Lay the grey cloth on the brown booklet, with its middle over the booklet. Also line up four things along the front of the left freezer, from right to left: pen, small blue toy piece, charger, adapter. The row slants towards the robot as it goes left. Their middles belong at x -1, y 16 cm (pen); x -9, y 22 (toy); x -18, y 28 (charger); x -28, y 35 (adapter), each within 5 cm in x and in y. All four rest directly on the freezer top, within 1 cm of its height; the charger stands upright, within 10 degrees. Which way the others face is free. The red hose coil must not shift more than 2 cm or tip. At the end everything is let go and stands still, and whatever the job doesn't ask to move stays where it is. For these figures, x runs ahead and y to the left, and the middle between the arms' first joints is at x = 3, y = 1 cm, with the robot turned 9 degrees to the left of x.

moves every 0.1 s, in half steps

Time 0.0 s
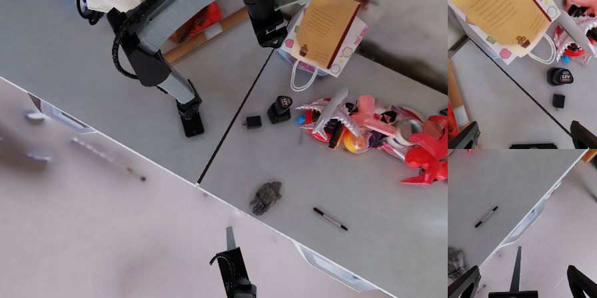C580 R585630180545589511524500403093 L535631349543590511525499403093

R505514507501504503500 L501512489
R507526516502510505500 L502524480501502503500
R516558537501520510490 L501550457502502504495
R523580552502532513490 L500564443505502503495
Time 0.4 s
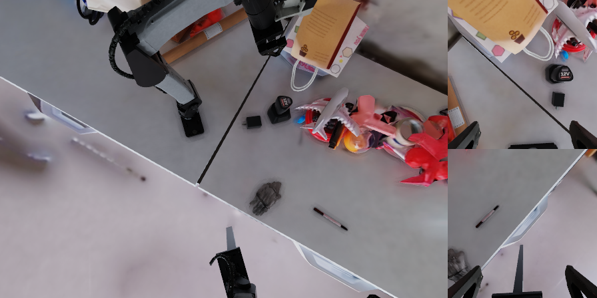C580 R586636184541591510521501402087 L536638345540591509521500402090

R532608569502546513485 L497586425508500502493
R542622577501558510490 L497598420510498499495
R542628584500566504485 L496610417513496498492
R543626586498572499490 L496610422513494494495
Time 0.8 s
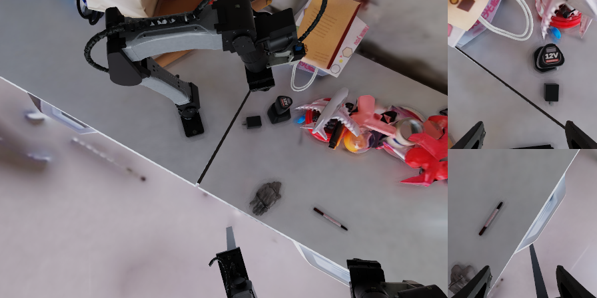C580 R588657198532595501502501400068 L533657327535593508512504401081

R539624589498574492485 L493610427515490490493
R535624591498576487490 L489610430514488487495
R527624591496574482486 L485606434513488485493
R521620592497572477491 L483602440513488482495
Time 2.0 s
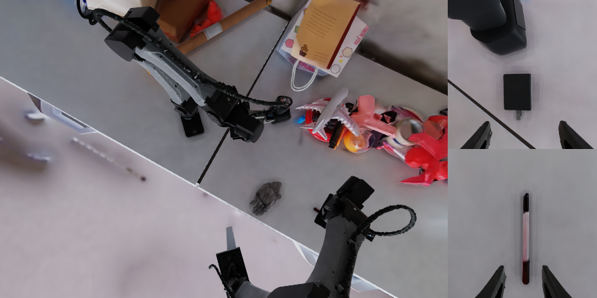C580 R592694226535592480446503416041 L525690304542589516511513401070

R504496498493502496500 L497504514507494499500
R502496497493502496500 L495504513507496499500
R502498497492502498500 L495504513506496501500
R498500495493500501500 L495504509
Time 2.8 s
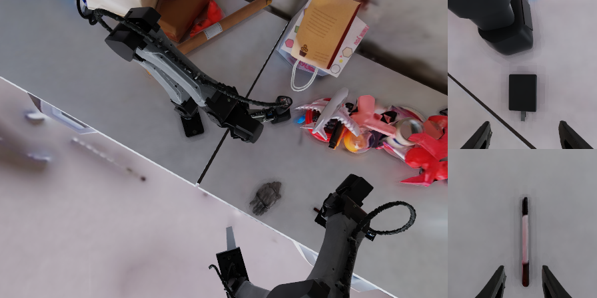C580 R592694226536590477445501416041 L525690306542588520513516402070

hold
hold
hold
R505512496 L505514503500504500500
R509524492500496500500 L512526507500508500500
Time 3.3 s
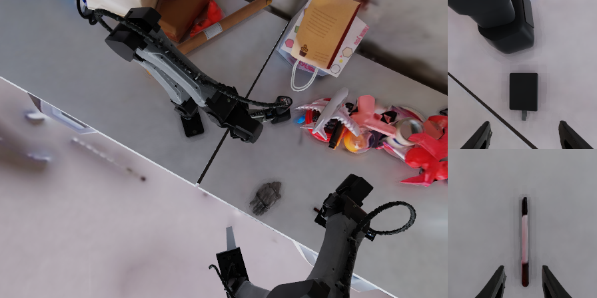C580 R592694226536590477445501416041 L525692307541589521513517402070

R514540487 L520540509500508500500
R514552483 L532544504498508496500
R515552481 L535536495494508494500
R518544485 L536528488492506493500
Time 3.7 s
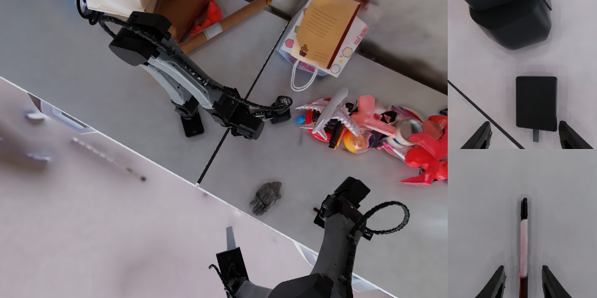C580 R594700224536590477447500415041 L526699311539589524512520403070

R517532491 L534516485491506492500
R514528492503500499500 L531514486491504492500
R509526492 L525512489492504493500
R506526490 L522512490491502495500
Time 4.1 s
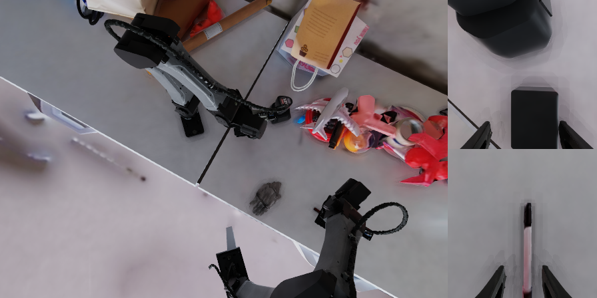C580 R596702224537590477446501416041 L528702311540589523513519403070

R503522490 L518506489493504496500
R500518491 L514502487493504496500
R500514491 L512498486493504496500
R499514490 L510500487493504496500
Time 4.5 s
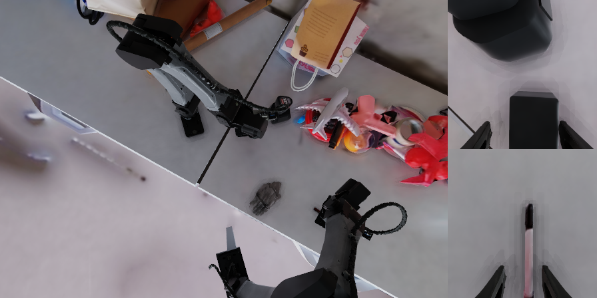C580 R596703224538590478447501416041 L530703311541588523514519403070

R499514490 L509500489495504497500
R497514489 L507500488494504499500
R498512492 L506498490494504499500
R498508496 L504498493
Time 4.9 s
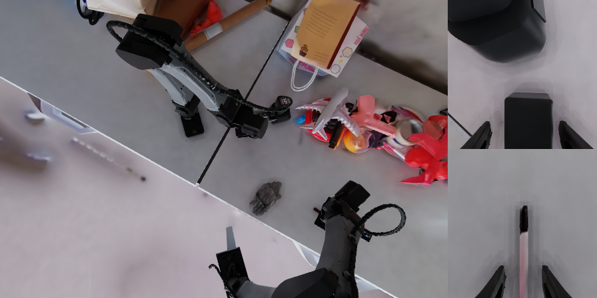C580 R596705223537590477446500416041 L530703309542589520512516402070

R499504502 L505498496
hold
hold
hold
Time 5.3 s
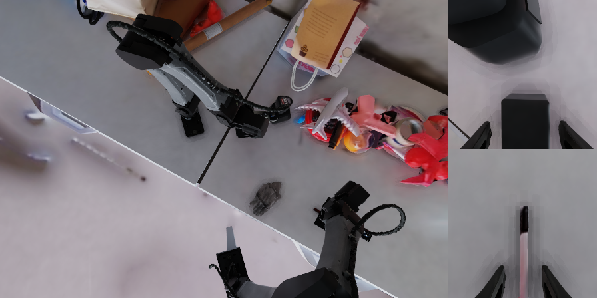C580 R596705223537590477447500415041 L530703309542589519511515402070

hold
hold
R499502502502502501460 L502498501501500498460
R499502502502502501460 L502498501501500498460
R497502501502502501483 L502498501501500498460
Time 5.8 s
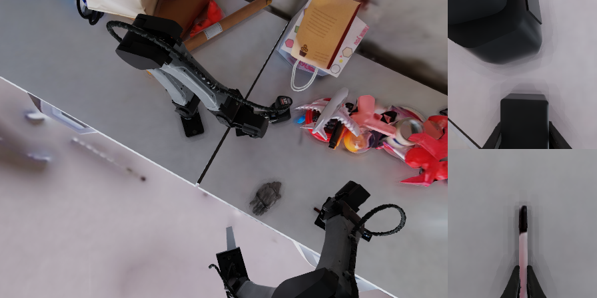C580 R596705223537590477447501415010 L530703309542589519512515402042

R497502501500502500492 L502498501501500498460
R497502501500502500492 L502498501501500498460
R497502501500500500492 L500498500501500498460
hold
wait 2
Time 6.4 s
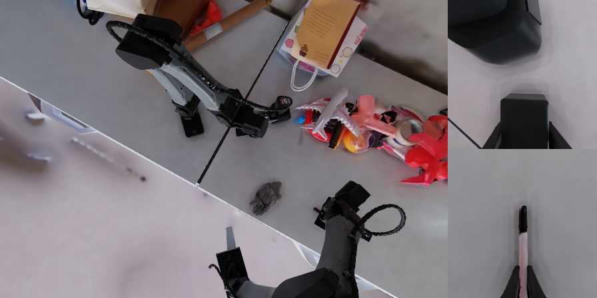C580 R596705223537590477447501415009 L530703309542589519512515402042

hold
hold
L501482503
L501466503
L500424512502494501490
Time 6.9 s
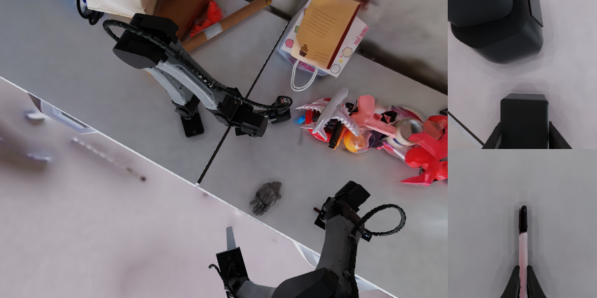C580 R596705223537590477447501415009 L530700309543588519512515402042

L501390519502492501490
L491378564501472503490
L471388612502454508490
L436432652505436516490
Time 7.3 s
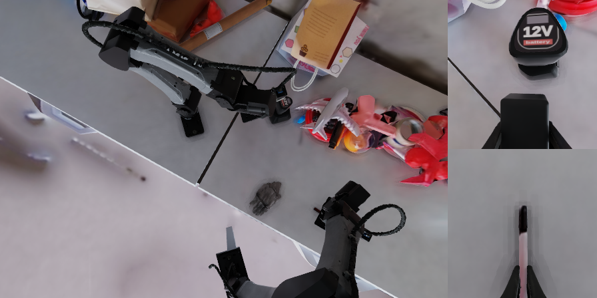C580 R596705223537590477447501415009 L532680320545586525531511406042

L414466660503428520490
L392490653501424519490
L385498642499422513490
R497486501 L374500624497420510490
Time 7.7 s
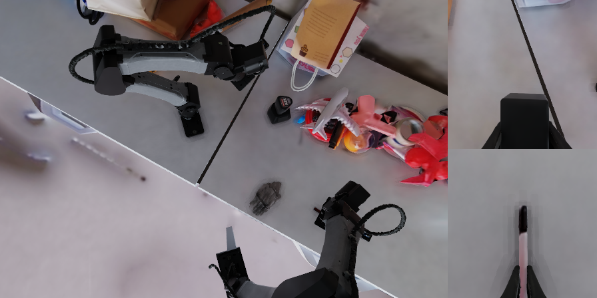C580 R596705223537590477447501415009 L517677348525587542571514431042

R497468501 L362506613495418509490
R482444511500496500492 L354510592493418508490
R468420523500490500492 L350510574492418507490
R433402549501474498492 L347510551491420504490
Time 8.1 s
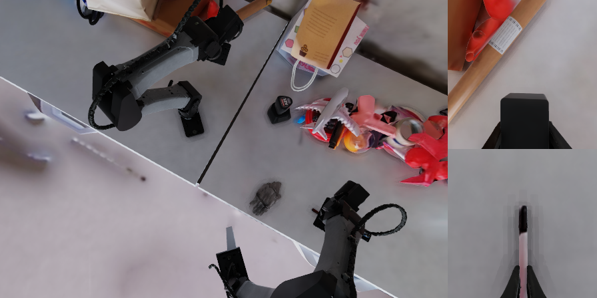C580 R593702223535591477449498414009 L492677367498587549596515477042

R404392576505460496492 L346510537490420501490
R373400586503448495492 L344514515491420500490
R356418575501444498492 L344518503492420498490
R348438561497442498492 L347522487496422495490
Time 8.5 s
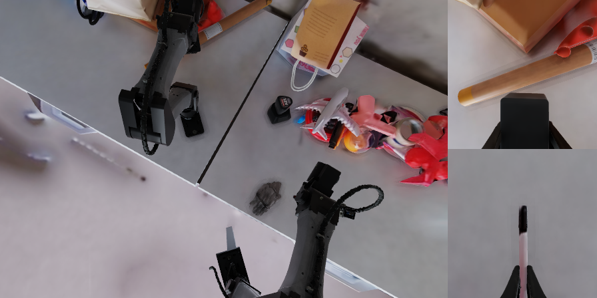C580 R573689239541591492475503403009 L462678370472588539594517529042

R347448555497440498492 L347524478498422495490
R347456555497436498492 L353530463500426496490
R347462555498436496492 L356532453502428497490
R348474554499434497492 L365538435503430495490
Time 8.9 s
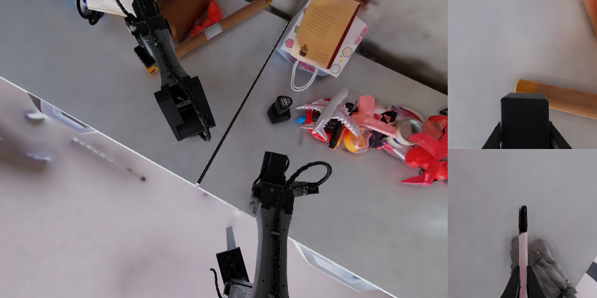C580 R546686251541591506511501401009 L435683360457588518567518572042

R348482554500434496492 L370536426506432497490
R349490559502436497492 L380536411507436499490
R352492570505438496492 L388534402508438502490
R355504581505442496492 L404534393508442502490
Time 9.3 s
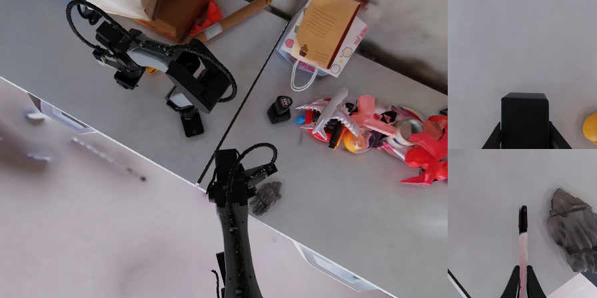C580 R520687259537591518546499411009 L415690341455589497529518594042

R355508593506444497492 L419534392507446504490
R352510595508448498492 L440532415509462505490
R350510594510450499492 L455532438509474505490
R355514581510454499492 L469530469509488505490
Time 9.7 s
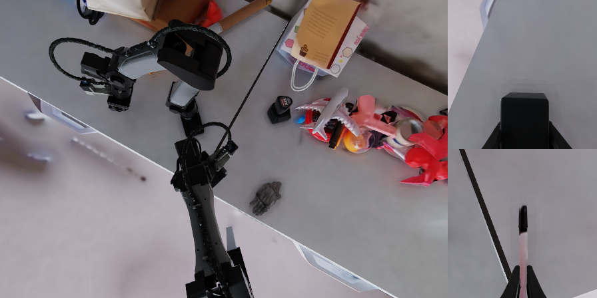C580 R496693272531591528569499427009 L408696323457589485503518598042

R363518567509458500492 L475530488507496504490
R394522548507468499492 L482528504507502504490
R421522538507476499492 L483526509507504504490
R454518529509486500492 L487522511507504504490
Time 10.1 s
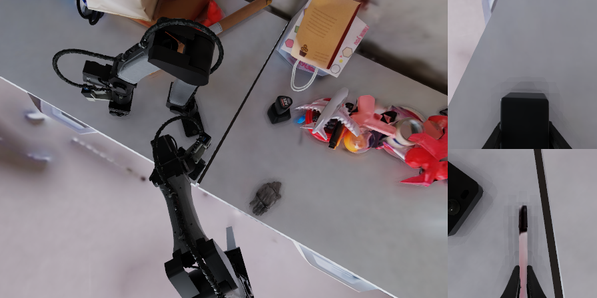C580 R480700277525591532580499440009 L406700322457589484501518598042

R470512524509492500492 L487518511507504504490
R480506523509496500492 L490512510507502504490
R484506516507496499492 L490506510506502501490
R486508513505496498492 L491504511506502501490
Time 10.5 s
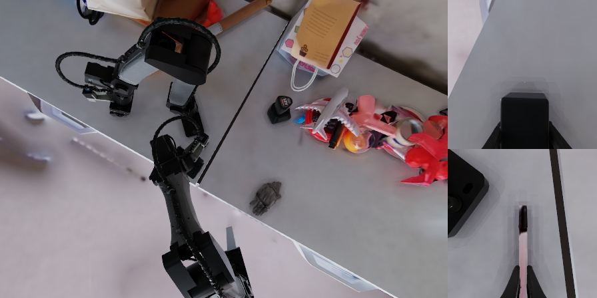C580 R478704279524591533581500441009 L406702322456588484501518598042

R488506509505496498492 L492504509506502501490
R490502506505496498492 L492504509506502501490
R491500504 L494504510505502498490
R493500501 L498504508
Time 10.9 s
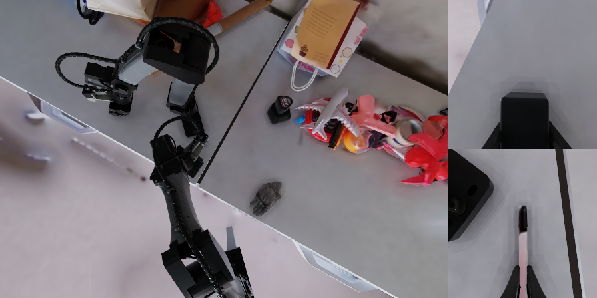C580 R478704280524591535581502441009 L405702322456588486502517599042

R494498499 L497502505
R494498499 L495496504
R494498499 L495496502
R494498499 L495496502
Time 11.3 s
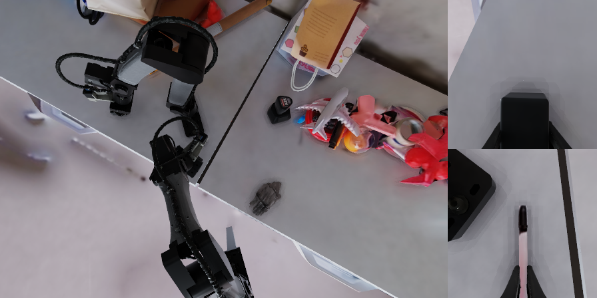C580 R477704280524590536581502442009 L406703323456589487502515599042

R497498498 L496494500
L496494500
R503498502 L496496500
R503498502
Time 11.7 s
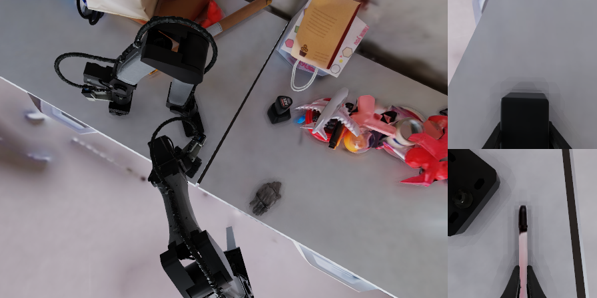C580 R476704280523590536582502443009 L405702323456589487502515599042

R503498502
R503498502
R502498504
R502498504
hold
R501498503
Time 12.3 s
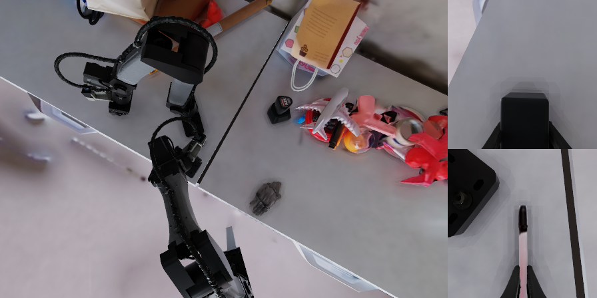C580 R477705280524590536582501443009 L405702323456589487502515599042

hold
hold
R501496503500502500514
R501496503500500500505
R499494502500500500513
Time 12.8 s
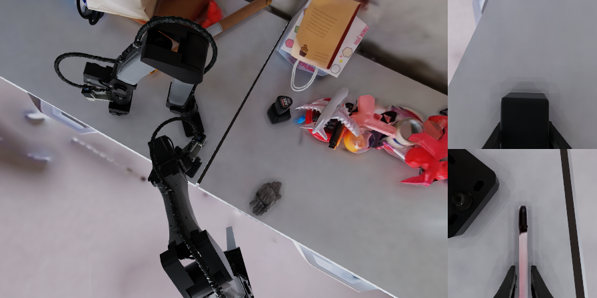C580 R477704280524590536582501443018 L405702323456589487502515599042

R499492502500500500506
R496478495500500500522
R492464491500498500517
R489438487502496501510
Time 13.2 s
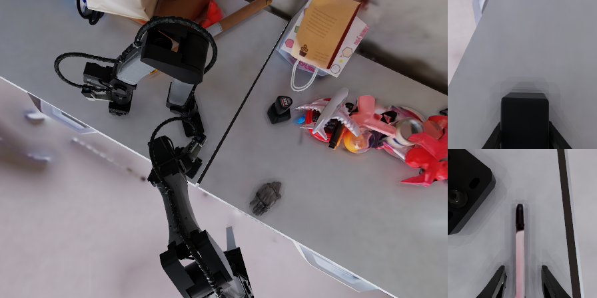C580 R477704278525590534582499443040 L405702323456589487502515599042

R484412484505494503500
R513382510512496502507
R544364536520498502507
R585366562524502498511
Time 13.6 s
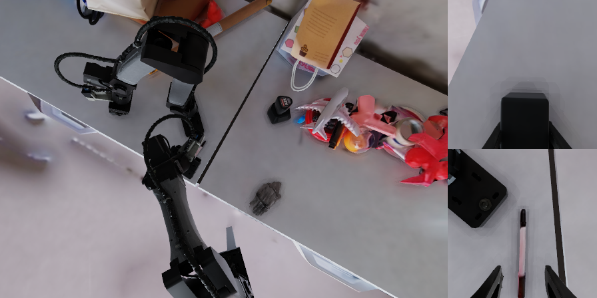C580 R478692280524589539583502445048 L405702323456589487502515599042

R617376573525506493508
R636386573523506488512
R635386570524504486509
R635388565525504484512
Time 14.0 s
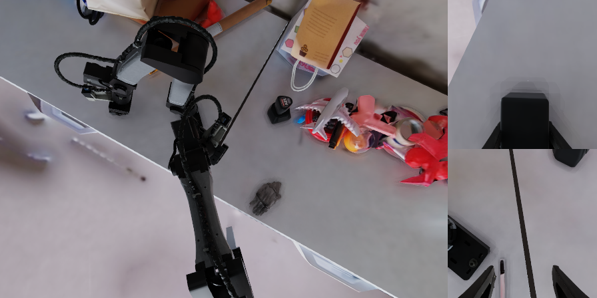C580 R500680291532584544579501439064 L405702323456589487502515599042

R637386566528504484508
R644400570529506482511 L501498498500500500515
R648412572527506481507 L501498498500500500515
R643444577524508482507 L500496500499500502525
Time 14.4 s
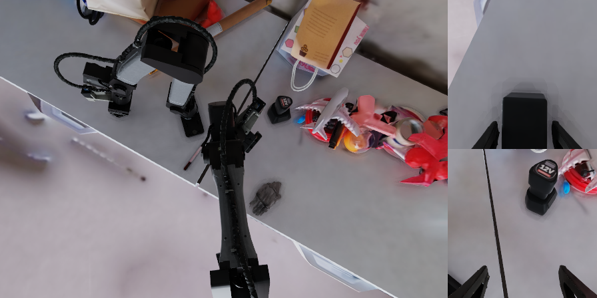C580 R525669300542576549575501434076 L405702323456589487502515599058

R635478582521508484500 L502494501500502500512
R603518577513506489500 L510482503500502500507
R576538569508504493500 L517468507
R544522552509500496500 L529446519502510501500
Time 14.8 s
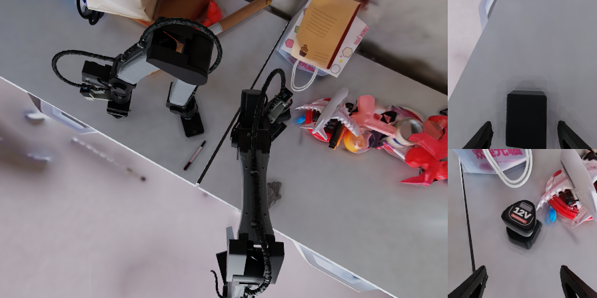C580 R543675309550573547571497429079 L405699323454588487502515599067

R525500544513498498500 L540434527501514498500
R511480534514498499500 L551438568500536491500
R507472529514498499500 L556452603499552486500
R502476524512498500500 L570472632497568480505
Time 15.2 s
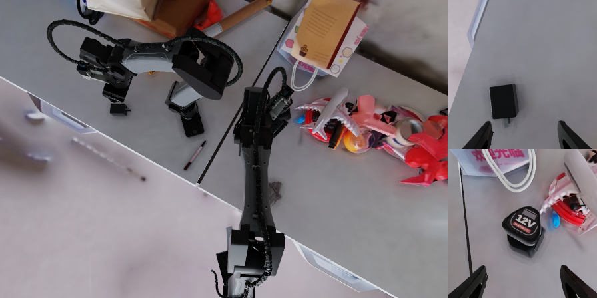C580 R544676312550572548571498430079 L409686336451587498522515596068

R504480518510498499500 L579482641498576478505
R505482516509498500500 L592484637497578480505
R503482515509498500500 L600482635497580480500
R501484514509498500500 L619484623495582481505
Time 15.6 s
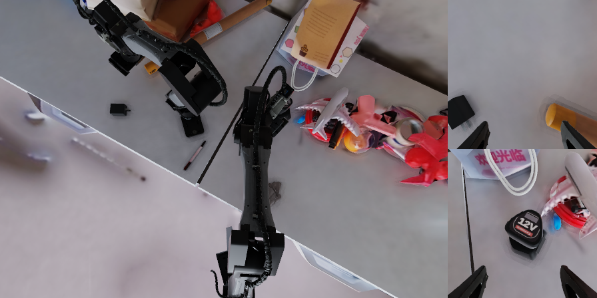C580 R544675313550570550571499430079 L422682360460590517562513578074

R501488510506500501500 L629484613495582481500
R501492507 L644484595492582482500
R501496503 L652484581491582483500
L661484561488582484505
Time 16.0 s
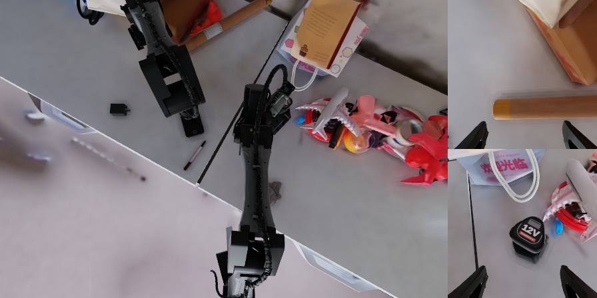C580 R544673314550569552571501430079 L444677378475592530590510543078

R499506497 L666484544487582486505
R499506497 L670484521486582488505
R498506499 L673484506485582489500
R499506497 L673484483483580493500
